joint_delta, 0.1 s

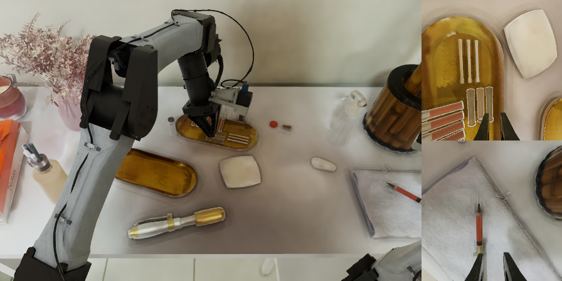R joints -58 96 63 -55 -23 -110, 214 -443 80, 35 18 -92, 76 -63 17, 24. L joints -24 149 134 -90 22 83, 376 -5 36, -38 -25 -89, -91 27 31, 14. Camera -81 -2 573, 62 0 -78, 0 -100 0

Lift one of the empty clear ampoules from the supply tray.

R500500500500500500501 L499514496506500499499
